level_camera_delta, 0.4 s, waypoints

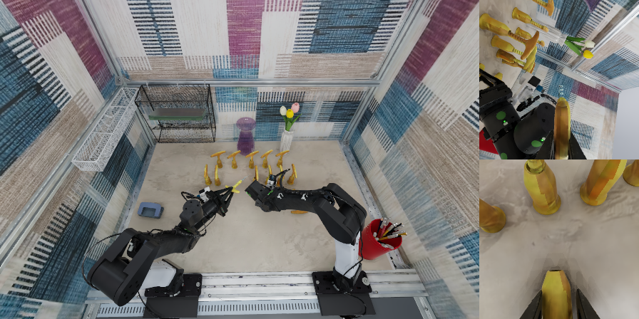R 126 858 456, 15 82 56, 96 2 -28, 29. L -40 691 405, 69 2 72, -30 -90 31, 12. Camera 883, -1 78 63, 100 1 0

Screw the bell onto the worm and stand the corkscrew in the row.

R503465491484480491471 L500500500500500500488
